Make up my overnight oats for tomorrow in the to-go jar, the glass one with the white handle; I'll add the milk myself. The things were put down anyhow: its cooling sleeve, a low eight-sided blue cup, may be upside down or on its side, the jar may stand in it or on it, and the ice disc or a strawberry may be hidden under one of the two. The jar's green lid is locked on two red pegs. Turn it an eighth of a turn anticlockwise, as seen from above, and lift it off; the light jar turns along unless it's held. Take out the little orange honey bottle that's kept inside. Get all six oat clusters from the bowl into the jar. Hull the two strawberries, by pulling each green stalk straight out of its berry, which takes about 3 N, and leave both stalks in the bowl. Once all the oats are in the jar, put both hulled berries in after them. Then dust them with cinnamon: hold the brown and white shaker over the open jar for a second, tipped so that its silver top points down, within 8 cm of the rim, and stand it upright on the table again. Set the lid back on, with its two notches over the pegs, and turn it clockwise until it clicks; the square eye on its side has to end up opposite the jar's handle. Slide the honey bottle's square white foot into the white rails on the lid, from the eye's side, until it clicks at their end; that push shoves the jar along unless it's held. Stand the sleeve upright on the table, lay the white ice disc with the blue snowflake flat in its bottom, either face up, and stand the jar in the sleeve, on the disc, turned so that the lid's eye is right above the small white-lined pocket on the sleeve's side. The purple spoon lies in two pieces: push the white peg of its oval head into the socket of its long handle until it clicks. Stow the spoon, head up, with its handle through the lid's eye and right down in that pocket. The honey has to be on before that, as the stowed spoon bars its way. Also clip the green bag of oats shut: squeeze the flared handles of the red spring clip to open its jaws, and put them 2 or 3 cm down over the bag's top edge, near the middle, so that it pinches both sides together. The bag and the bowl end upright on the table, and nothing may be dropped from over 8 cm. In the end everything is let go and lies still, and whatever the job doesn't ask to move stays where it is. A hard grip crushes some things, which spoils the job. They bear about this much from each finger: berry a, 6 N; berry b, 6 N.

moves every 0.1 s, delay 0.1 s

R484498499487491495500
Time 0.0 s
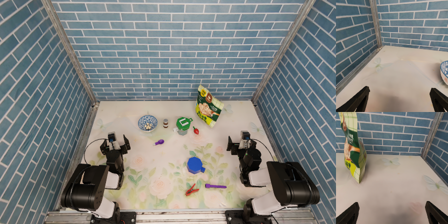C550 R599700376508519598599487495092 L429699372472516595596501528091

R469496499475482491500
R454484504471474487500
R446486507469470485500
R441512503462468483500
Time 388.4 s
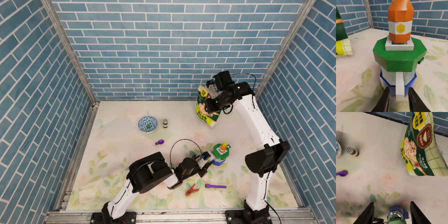C550 R555663395484589544593499536049 L559715348585521548549500413028

R455531501502471501500 L472444484501500499500
R439546498503459502491 L454435474
R427544496506451504491 L446434470502500496500
R425542495509449506490 L438459465
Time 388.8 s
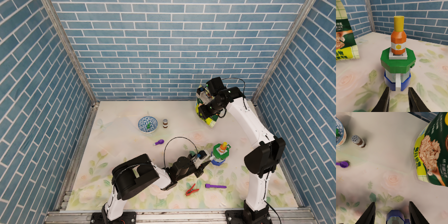C550 R545676394476590535582500557044 L550700343585519548549500413028

R427542496511449507494 L432484462
R428549492511449508494 L429504460498500503500
R429553489511448509500 L428512460
R431554484512449510500 L452512473
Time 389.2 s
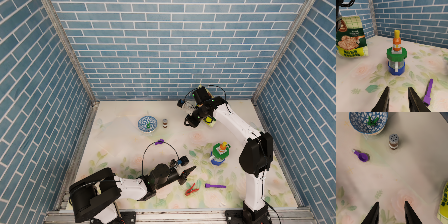C550 R523690392457587524547499588034 L529692331586518548549500413028

R432553481513449511500 L476507487
R434552476514450513500 L495500498
R435552474515450514500 L498500499
R454535479511464512500 L498500499
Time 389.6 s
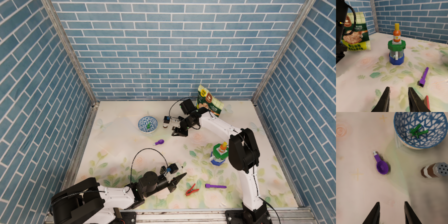C550 R503708386443582507501492600034 L520695326585519548549500413028

R473517487507477509500 L498500499
R488501493504488507500 L498499499
R493496496502493506500 L498499499
R495497496500495504500 L498499499
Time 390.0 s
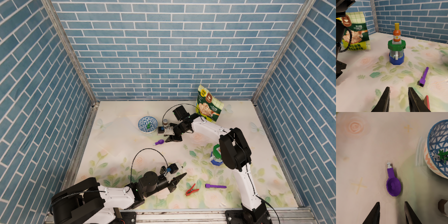C550 R494715382437578499479484596034 L520695326585520548549500413028

R496498495499496503500 L498499499
R497499495498497503500 L498499499
R497499495498498503500 L498499499
R497499495498498503500 L498499499
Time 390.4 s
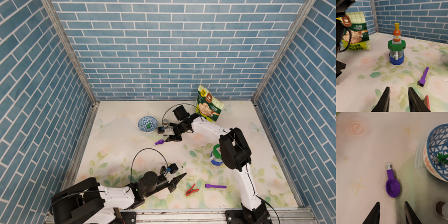C550 R493715382436577499478482596034 L520695326585520548549500413028

R497499495498498503500 L498499499
R497499495498498503500 L498499499
R498499495498498503500 L498499499
R498500495498498503500 L498499499
R498500495498498503500 L498499499
R498500494497498502500 L498499499
R498500494497498502500 L498499499
R499500494497498502500
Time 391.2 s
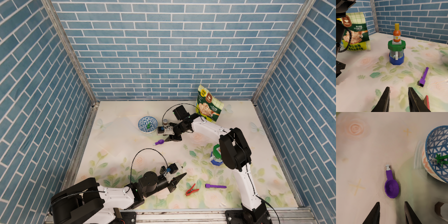C550 R493714382436577500478482596034 L520695326585519548549500413028

R498500494497498502500
R498500494497498502500
R499500494497498502500
R499500494497498502500
R499500494497498502500
R499500494497498502500
R498500494497498502500
